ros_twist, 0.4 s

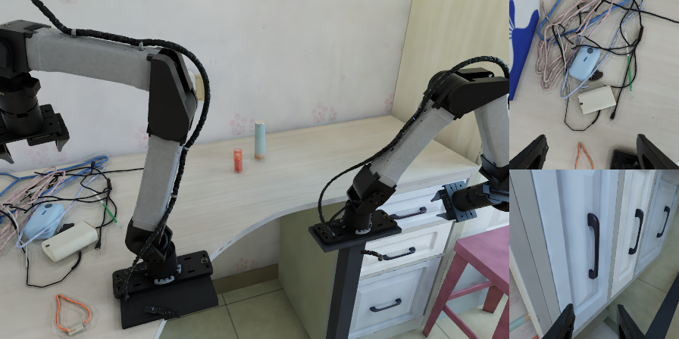R 41 -528 -27, 71 1 -71, -71 -1 -71, 40. L 147 426 263, 47 11 -87, 24 -97 1, 81. Camera -614 244 605, 82 -29 -50, -33 -94 0

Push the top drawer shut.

finished: true
